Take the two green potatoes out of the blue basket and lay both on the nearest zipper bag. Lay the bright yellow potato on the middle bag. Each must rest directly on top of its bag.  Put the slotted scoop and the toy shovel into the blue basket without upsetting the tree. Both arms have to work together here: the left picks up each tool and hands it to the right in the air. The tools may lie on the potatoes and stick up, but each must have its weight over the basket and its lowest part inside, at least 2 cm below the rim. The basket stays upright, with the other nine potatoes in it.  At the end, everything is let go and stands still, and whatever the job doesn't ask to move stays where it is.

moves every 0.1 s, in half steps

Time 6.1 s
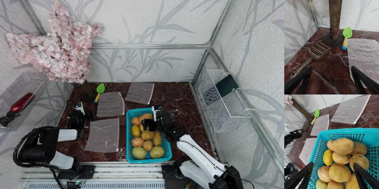C551 R514685344451565558587541528094 L398704377477542588597502524094

R484510495492498488493 L482494496486506503491
R468520490482494478493 L467486492471512506491
R456524489476494467490 L454476490460518509485
R457518491475496465494 L455468492456524511490
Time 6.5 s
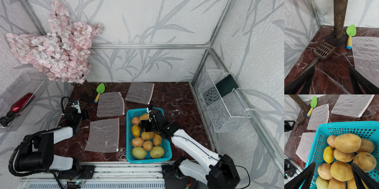C551 R508689343456576548590533529083 L390700376477550584597507522078

R463518490477498464491 L464486482447528511485
R469524487476498463494 L468506472440530510490
R469528484473498460490 L471508465437532510485
R469528482473498460493 L469504466439532509490
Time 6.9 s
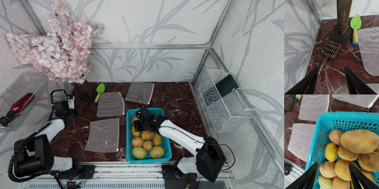C551 R500693341469588536593521530071 L382695376481566572598517510059

R470526482473498460490 L469508466438530507487
R473528478474498457493 L470516464437530505492
R489518483482500469500 L471524461437530505491
R504510487489502479500 L471528461440530506495
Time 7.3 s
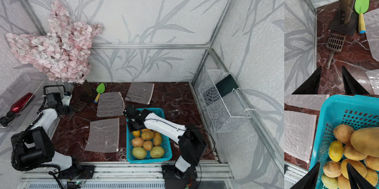C551 R493697339482595525594510532063 L375695375484581557598522496047

R520502490495504487500 L475534464442528505495
R513496495498504492500 L478536466448524504500
R507494501500504496500 L482532469455520505500
R504492503 L483526471464516505500
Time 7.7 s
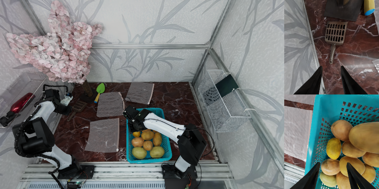C551 R495698338486597522595507531063 L371700372488592537595521479043

R504492503 L483520475471512506500
R504492503 L484516481476510506500
R502492504 L483514484478510505500
R502492504 L484512486478508505500
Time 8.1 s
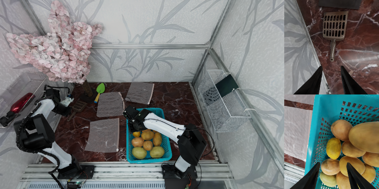C551 R495698338486597522595507530063 L369702371488595529594521472043

R502492504 L482512487478508505500
R502492504 L486508487482506505500
R502492504 L488504490487504502500
R502494504 L490502489492500502500
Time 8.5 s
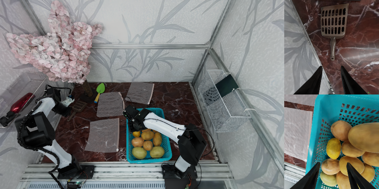C551 R495697338486596523595506530063 L368704370487596523592521467043

L491502491494500501500
L489502492494498501500
L492502493494498501500
L492502493493498499500
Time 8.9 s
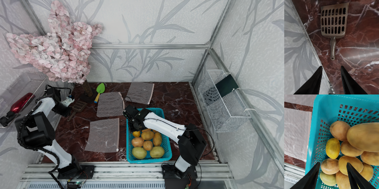C551 R495697338488597523596505529063 L368704370486596522592521467043

L492502493495498498500
L492502493
L492502493
L492502493
L492502493
L492502493
L492502493
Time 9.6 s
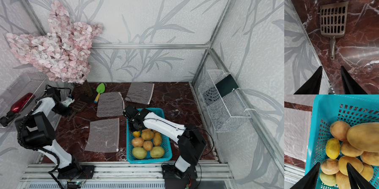C551 R495697338488597523596505529063 L368704369487597521592520467043

L491502496
L490502498
L491502500
L491500500
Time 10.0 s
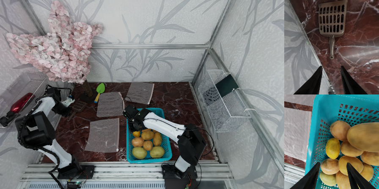C551 R495697338488597523596505529063 L368704369487597520592519466043

L491500500
R498530501502502499500 L486528503495496503500
R498560501 L479554504489496505500
R501584502504506498500 L478576505484494508500
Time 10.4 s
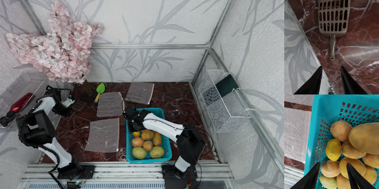C551 R495701338488597523596505529063 L366709369487598516593518467043

R504596503502506499500 L484580504486496507500
R498592510505506502500 L489576505490496507500
R492578515506504504500 L496562506496498506500
R490566516507504505500 L504554507
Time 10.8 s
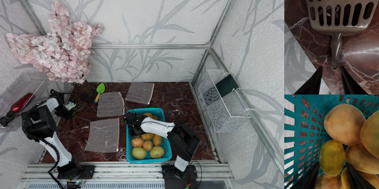C551 R495715338490597523596503527063 L363720370485598509593518467043

R494542514505502504500 L509536504
R497526508 L511522503
R502516504 L512512501
R504514500 L512514501
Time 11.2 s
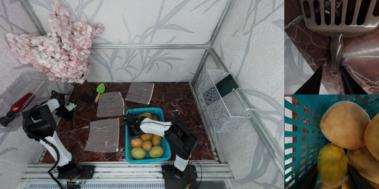C551 R494718340489596525596504527062 L363722370484598509593518467043

R506514499500500500495 L512512501502500504495
R506514499500500500495 L512514501502502504495
R508514498500500500490 L512512501502500504490
R511514495499500498490 L513512498501500502490
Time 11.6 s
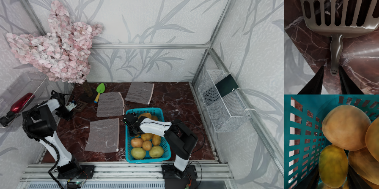C551 R493717340488596526596505527055 L363723370484598510593519467033

R512516494497500499490 L513512498501502502490
R512516494497500499490 L514512497499500503490
R512516494496500497490 L513512495498502501490
R512516494496500497495 L515510494498502501490
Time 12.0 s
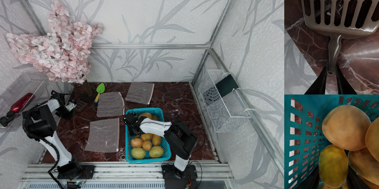C551 R493717340488596526596505527052 L362723371483598511593520468021

R512516494496500497495 L517510494498502501490
R512516494496500497495 L517510494498502501495
R512516494496500497505 L517510494498502501495
R511482490 L520484494497502499495
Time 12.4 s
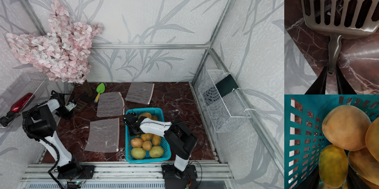C551 R493717340488596526596505527052 L362723371483598511593520468020

R511448486 L520458494499500498505
R511406486500498500500 L522424491502496495500
R509364486 L524392494507490492500
R496330497509496509500 L537368497515482486500
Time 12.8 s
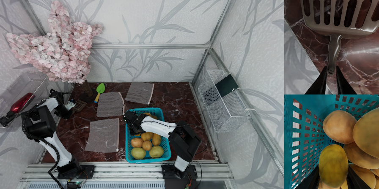C551 R494707340489596525596504527052 L363716369485598510594518470020

R496322500510496511500 L551358494521474480500
R488356508508494507500 L571386484519474477500
R500500500500500500500 L500500500500500500500
R500500500500500500500 L500500500500500500500
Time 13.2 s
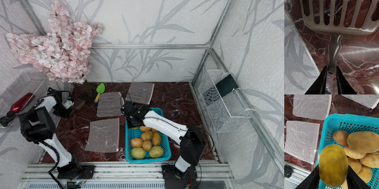C551 R492692342484594529596508527052 L365713367489599508596512476020

R508514494 L487500514504506507500
R492474506 L498498510
R488466508506500508500 L503494510
R492468506505500506500 L503494510
